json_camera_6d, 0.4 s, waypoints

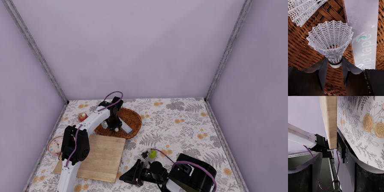R -97 409 724, -94 -2 34, 22 72 66, 51. L -186 220 961, -10 52 85, 87 -36 33, 27. Camera 885, -1 -71 -71
{"right": {"position": [-0.097, 0.409, 0.724], "rotation": [0.253, -0.698, 0.670, 0.223, 0.716, 0.662], "gripper": 0.051}, "left": {"position": [-0.186, 0.220, 0.961], "rotation": [-0.480, -0.773, 0.415, 0.871, -0.364, 0.328], "gripper": 0.027}}

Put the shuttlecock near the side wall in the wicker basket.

{"right": {"position": [-0.096, 0.410, 0.724], "rotation": [0.253, -0.698, 0.670, 0.224, 0.716, 0.661], "gripper": 0.050}, "left": {"position": [-0.191, 0.241, 0.977], "rotation": [-0.488, -0.760, 0.429, 0.864, -0.351, 0.362], "gripper": 0.000}}
